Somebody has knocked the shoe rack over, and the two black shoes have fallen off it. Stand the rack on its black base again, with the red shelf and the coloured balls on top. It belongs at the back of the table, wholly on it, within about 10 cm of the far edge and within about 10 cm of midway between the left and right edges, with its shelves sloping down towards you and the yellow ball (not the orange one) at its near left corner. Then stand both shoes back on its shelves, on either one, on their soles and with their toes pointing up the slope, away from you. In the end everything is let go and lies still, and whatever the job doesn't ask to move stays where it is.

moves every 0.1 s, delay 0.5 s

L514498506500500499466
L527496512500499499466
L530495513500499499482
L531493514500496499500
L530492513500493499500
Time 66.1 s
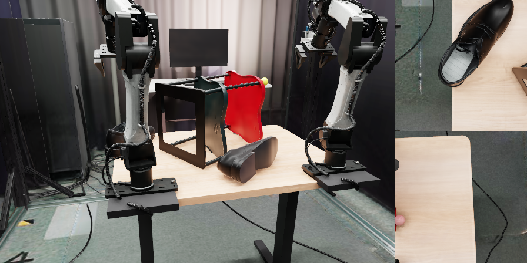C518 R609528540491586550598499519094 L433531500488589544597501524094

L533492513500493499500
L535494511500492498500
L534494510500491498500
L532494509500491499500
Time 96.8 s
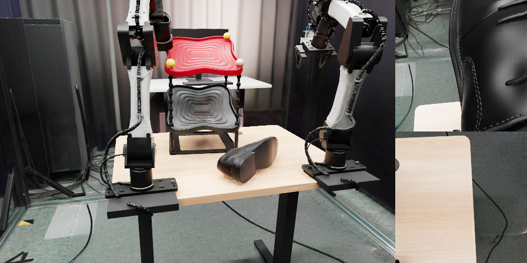C518 R609528540491586550598499519094 L460490536492557582599495513011

L517467490518485500490
L517469490518485499490
L515470491519484499490
L514472493519484499490
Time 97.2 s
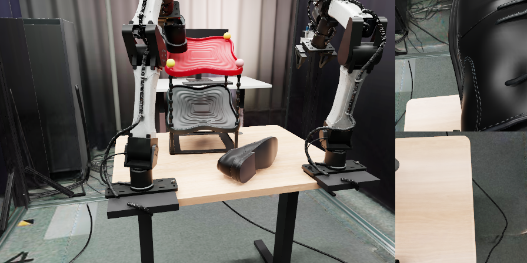C518 R609528540491586550598499519094 L476492534491557581599499512011

L514472494520484498490
L513466493522484496490
L512463493524483495490
L513464494525483494490
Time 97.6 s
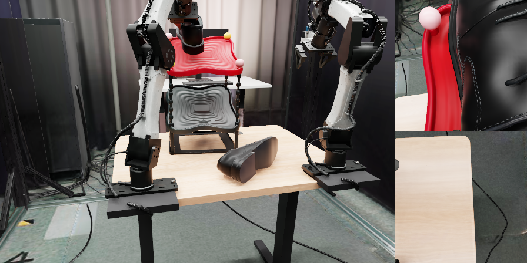C518 R609528540491586550598499519094 L490493529493557582600501509011

L512469496523483495490
L509472500522483495490
L502469502522483494490
L499472506521482494490
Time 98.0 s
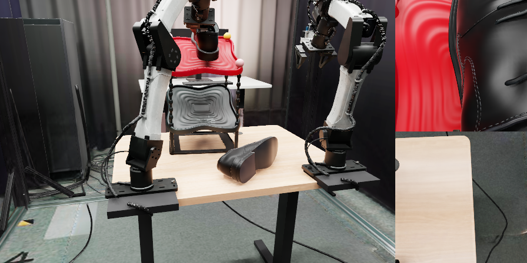C518 R609528540491586550598499519094 L503496524494557582600505505011

L498475509520483495490
L498476510519483495490
L498477511519484496490
L496475511519484495490
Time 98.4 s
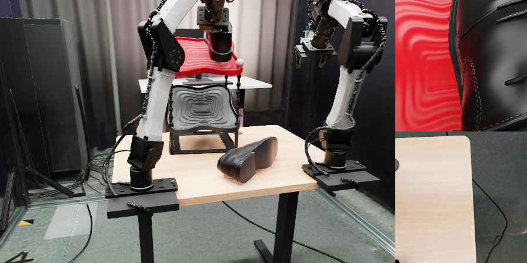C518 R609528540491586550598499519094 L513496519495554584600504503011

L495474510519484495490
L494473510519484495490
L495474511519485495490
L494474512519485496490
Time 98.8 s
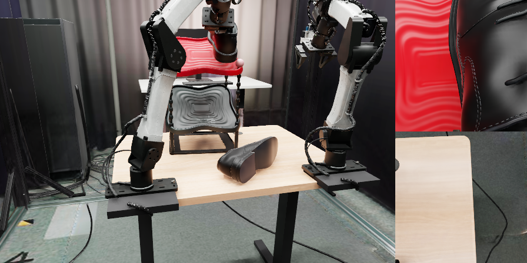C518 R609528540491586550598499519094 L517498517495553585600504503011

L491473512519484495490
L489472512519484495490
L488471513519484495490
L488472513519484495490
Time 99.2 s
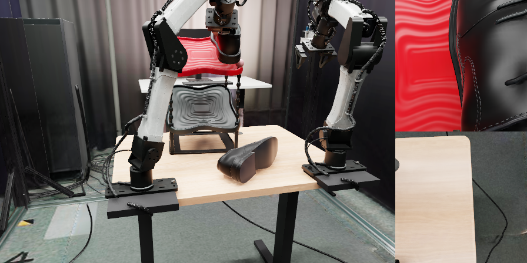C518 R609528540491586550598499519094 L519498516495552585600504503011

L488472513518485495490
L488472513518485495490
L487471511518486495490
L487473510517487496490
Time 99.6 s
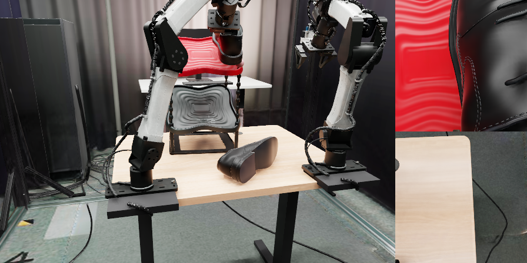C518 R609528540491586550598499519094 L520499516495552586600504503011

L486474508514488497490
L485475506513489497490
L485477505511491498490
L488483504508493500490
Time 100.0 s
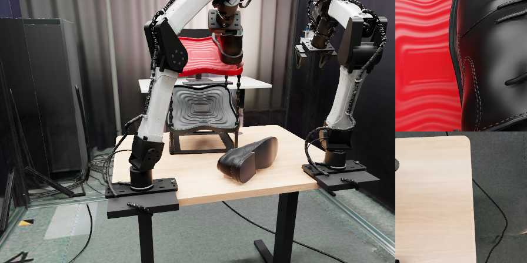C518 R609528540491586550598499519094 L521498518493549587600503507011

L489489501505495501490
L491493499503497502490
L493495499
L495497499
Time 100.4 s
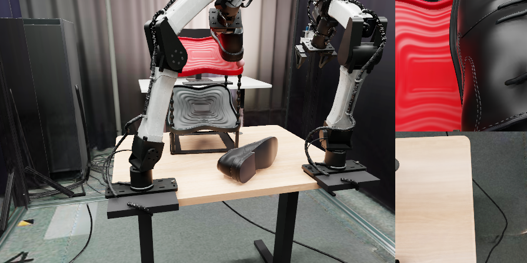C518 R609528540491586550598499519094 L520495519490542590599498512011

L496499498
L497499498
L497500498
L499501499
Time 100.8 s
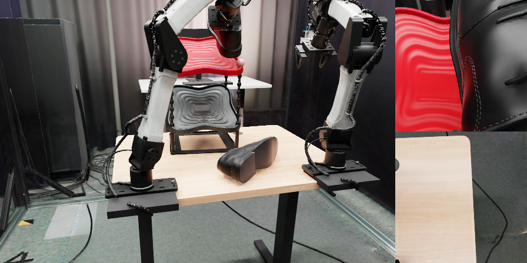C518 R609528540491586550598499519094 L519492520486537592599498516011

L500503500
L501504501
L501504501
L501503501
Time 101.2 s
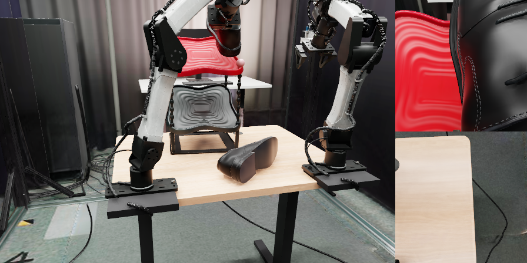C518 R609528540491586550598499519094 L518491519486537592599497516011

hold
hold
L495503502498499500490
L490504504496498500490
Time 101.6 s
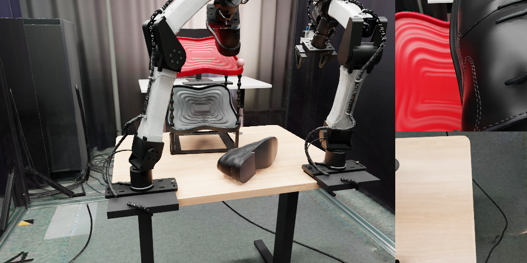C518 R609528540491586550598499519094 L518491519485537592599499516011

L490512506493498499490
L493519506491499499490
L501522505491500500490
L507527505489501500490
L508529506489502501490
L508529508489501500490
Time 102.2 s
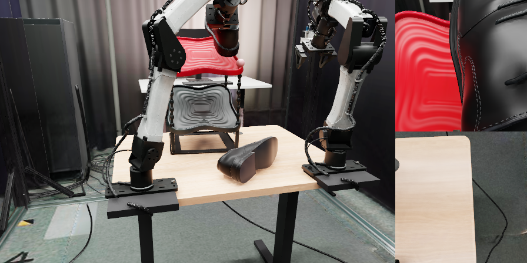C518 R609528540491586550598499519094 L514490520484538591598498518011

L508527508490500501490
L509527507491500501490
L510526507491501501490
L508525506491501500490
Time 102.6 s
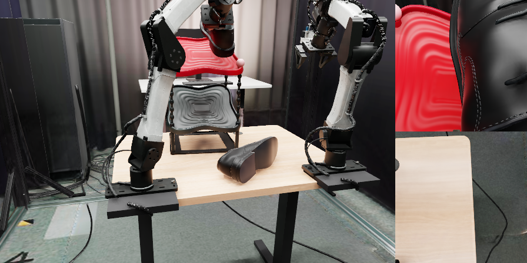C518 R609528540491586550598499519094 L513494521484543589598498519011

L506525507491500500490
L506526507491500501490
L508525506492500502490
L509523505493500502490
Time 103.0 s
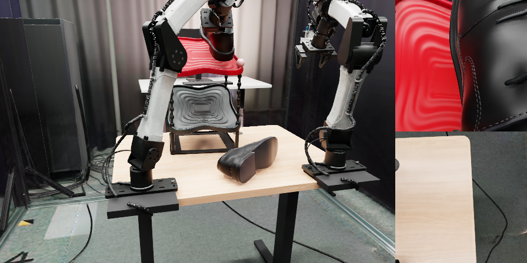C518 R609528540491586550598499519094 L513497522485547587598498518011

L509522505493500502490
L509521505493500502490
L509520505494500502490
L508519504494500502490
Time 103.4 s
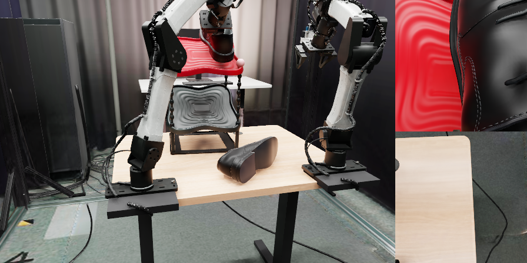C518 R609528540491586550598499519094 L512498523485550586598498518011

L506513503496500501490
L503507501
hold
L499498499
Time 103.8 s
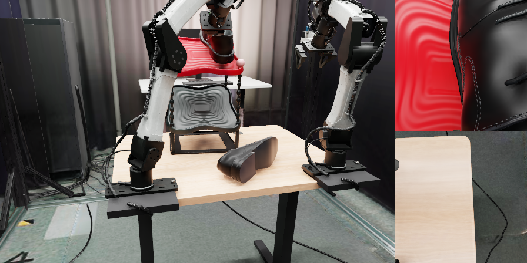C518 R609528540491586550598499519094 L513500523485552584598499518011

L499496499
L499497500
L499497500
L499498500
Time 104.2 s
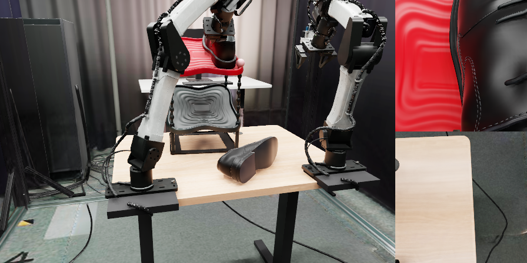C518 R609528540491586550598499519094 L515504524484555582598501518011

L499498500
L499498500
L499498500
L499498500
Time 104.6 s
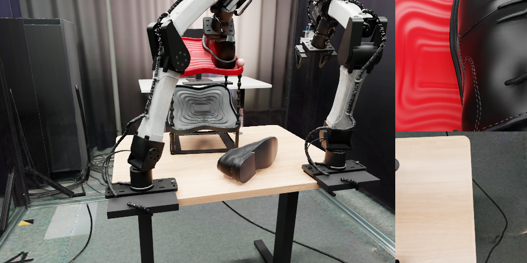C518 R609528540491586550598499519094 L514504524484555582598501518011

hold
L499498500
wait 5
L499500500
L499503500
L499502500501500499520
L500500500500500499520
L501500500500500500515
L501510498495501503500
L502515497494502504500
L502515497493502504500
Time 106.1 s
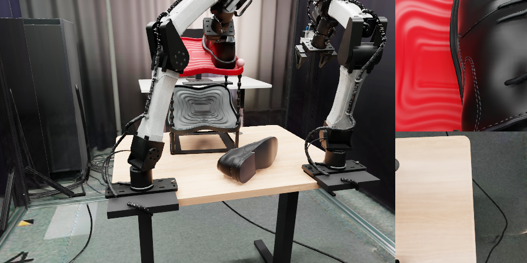C518 R609528540491586550598499519094 L514505524484554582598500519014

L502515497493502504500
L502515497494502504500
L501508499497502505500
L501502501502501505500
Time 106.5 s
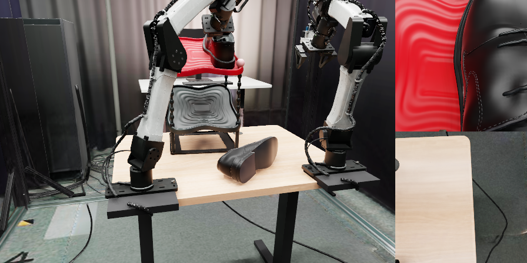C518 R609528540491586550598499519094 L514501525485550585598496520029

L501494503506501505500
L500485505511501505500
L500471505516502503500
L500464504519502502500
L501460503521502501500
L501456502524500501500
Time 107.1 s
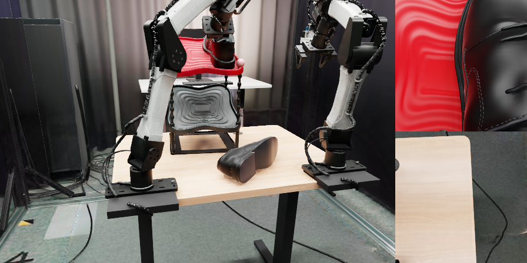C518 R609528540491586550598499519094 L514504525482551584598500520029

L500450497526500500500
L500446491527499499500
L501447477524499497520
L501448464522499495520
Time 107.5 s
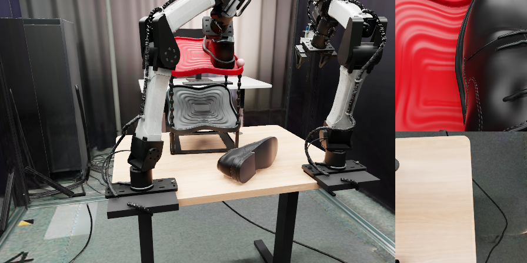C518 R609528540491586550598499519094 L514501527482540590598504518029

L501453456519499494511
L502478455511504495500
L505501459504509496500
L506513467500511498500
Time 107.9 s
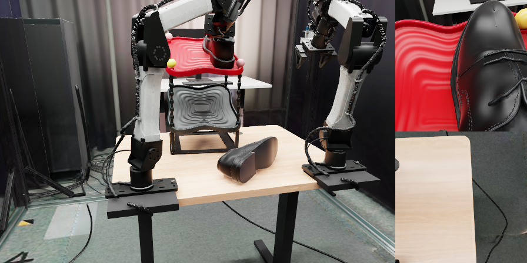C518 R609528540491586550598499519094 L516495526483525595598508516039

L507522473496515495500
L508529477493518492500
L510525483493516493500
L513531483490518493500
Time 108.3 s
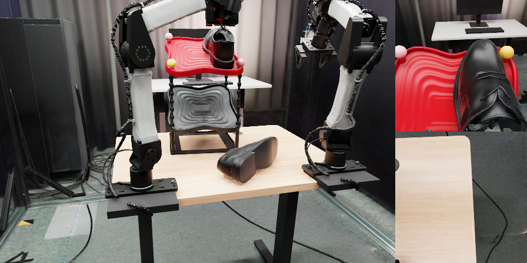C518 R609528540491586550598499519094 L517487511489513599599501511049

L517538482487521494500
L515536485489518497500
L514537484487519496500
L514540483485520495500
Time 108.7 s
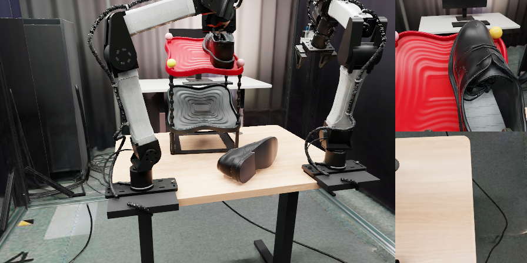C518 R609528540491586550598499519094 L515493505499517599600496502049

L512535485487517496500
L511538485485517496500
L511541484483518494500
L510536486486516496500
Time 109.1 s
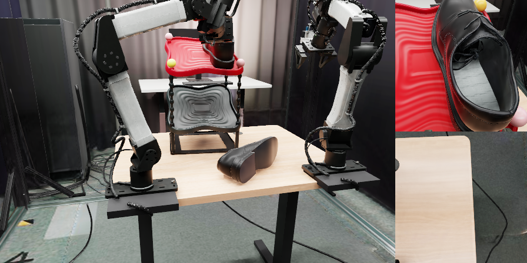C518 R609528540491586550598499519094 L518503501516527595599490487049

L510538484485517495500
L513539482483518494500
L511534485486515495500
L512535483485517494500
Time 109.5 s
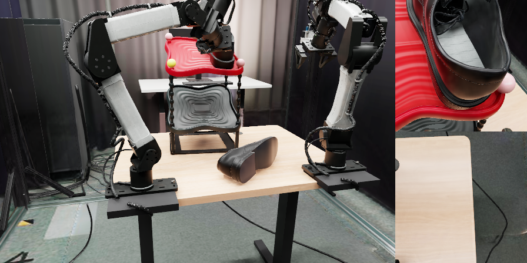C518 R609528540491586550598499519094 L519512498527537589596485477049

L513538480483518494500
L511531483486516494500
L513531481485517493500
L514534479484518492500
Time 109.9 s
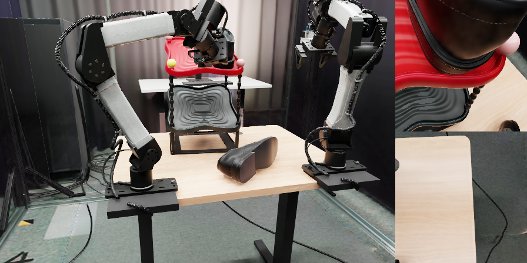C518 R609528540491586550598499519094 L519523495538548579593478469049

L513529481486516492500
L514529480486517491500
L515528479486518490500
L514522482489516490500
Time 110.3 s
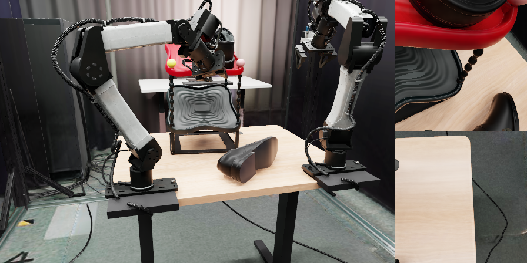C518 R609528540491586550598499519094 L519534492546558567589471463049

L515524481488518490500
L516525480488520489500
L514521483490518490500
L514524481489519489500
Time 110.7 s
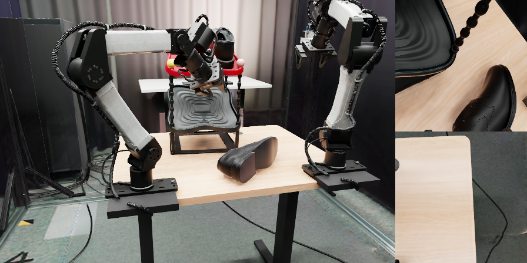C518 R609528540491586550598499519094 L519547488554567551584462462049

L514526480488520488500
L513525483490518490500
L512525481490518490500
L513520482491518489500
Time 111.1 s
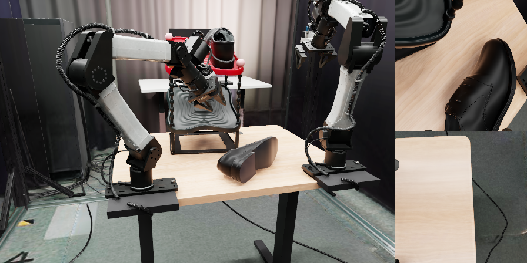C518 R609528540491586550598499519094 L518558484561572535579452462049

L511520483491517489500
L510516485493515490500
L509512486495514490500
L509508487496512490500
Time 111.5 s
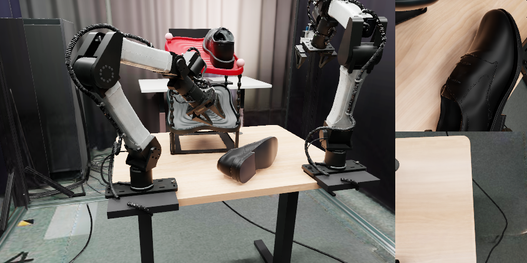C518 R609528540491586550598499519094 L519568479568572517571441462049

L508508488496511491500
L507507488497510491500
L507506489497510492500
L506506490497509492500
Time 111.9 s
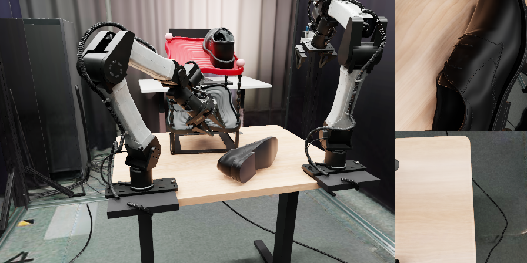C518 R609528540491586550598499519094 L519574477571570506567436463049

L506506490497509492500
L505507490497509492500
L506504490498508493500
L506501491499507493500
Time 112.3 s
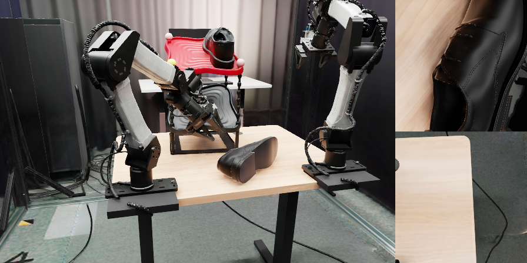C518 R609528540491586550598499519094 L519577475573568500563432463049

L506498492500507493500
L506498492499506494500
L506498493499506494500
L505498493499506494500
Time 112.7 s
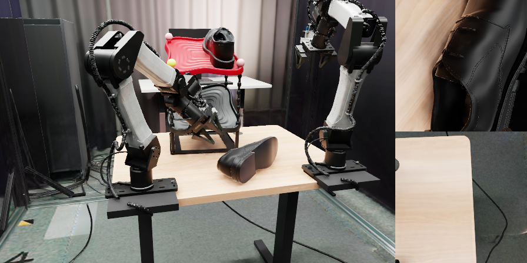C518 R609528540491586550598499519094 L519580474574567496561430463049

L504499493499505495500
L503499495499503496500
L502499497
L501499499
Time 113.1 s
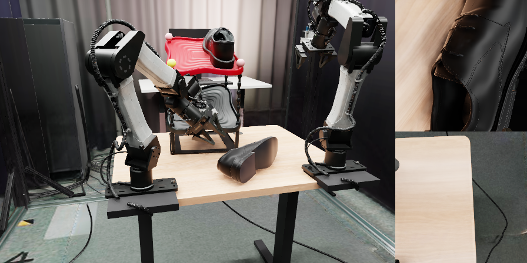C518 R609528540491586550598499519094 L519580474575566495560429462049

hold
hold
hold
hold
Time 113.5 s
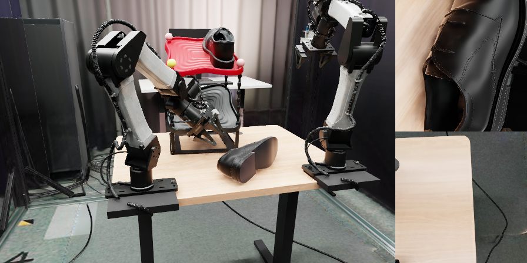C518 R609528540491586550598499519094 L520579473578562492555426461049

L502499503501497498500
L505497506503495494500
L511501505503494493500
L518501504503495493500
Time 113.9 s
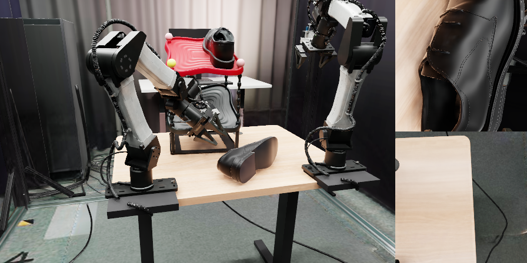C518 R609528540491586550598499519094 L521579472578561492554426460049

L525502502503496494500
L528505500504497495500
L526510501503496498500
L523512502502495499500
L521508505503495499500
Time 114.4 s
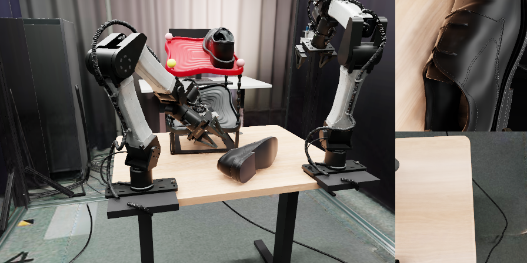C518 R609528540491586550598499519094 L522583472581559494553424463049

L520507505503495499500
L518505505503495499500
L516505504503495499500
L511502506503495499500
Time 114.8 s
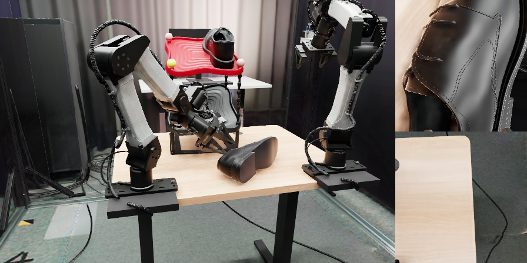C518 R609528540491586550598499519094 L529587469582557493550423461049

L508499507503495499500
L506499506502495500460
L505500505502496500460
L503505506501495503465
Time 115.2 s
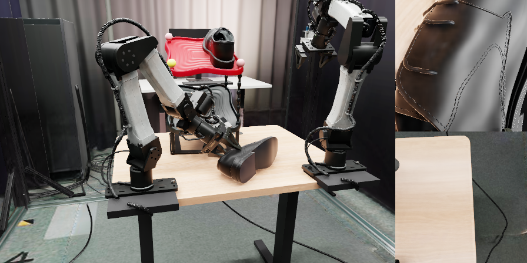C518 R609528540491586550598499519094 L533590468582557494550423461049

L497514510502493508473
L495515512503492510476
L495514512503491511477
L495508513503491511477
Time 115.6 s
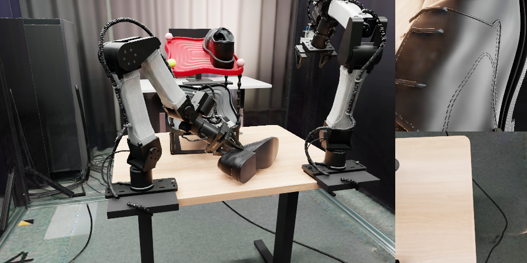C518 R609528540491586550598499519094 L537586467587549491542419460027

L495503513503491511490
L493495515504490511479
L491488516504489511481
L491479516503489511484
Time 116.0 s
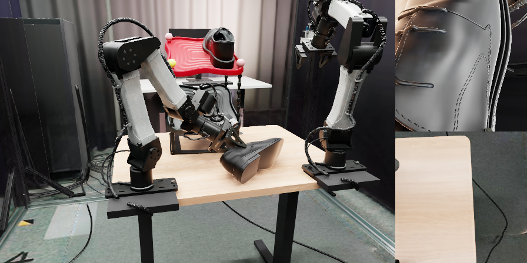C518 R609528540491586550598499519094 L539585466588547489539417460022

L492471516502489511491
L495474512502493507493
L498477510503495503493
L502479509505496499493
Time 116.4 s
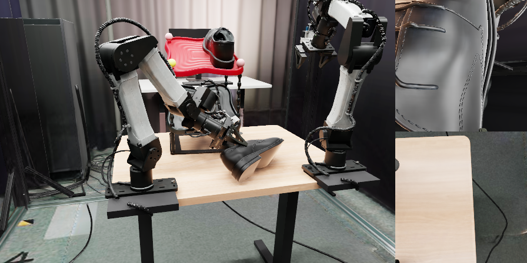C518 R609528540491586550598499519094 L539581466587549490541419459009

L503480509505497498493
L504480510505496498493
L504480510505497498493
L504480509505497497493
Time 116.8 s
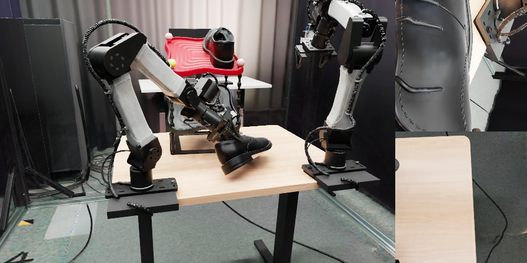C518 R609528540491586550598499519094 L536579467582557493551423463008

L506481508505498496493
L507483506505500494493
L508485505504501494493
L507488503503501495493
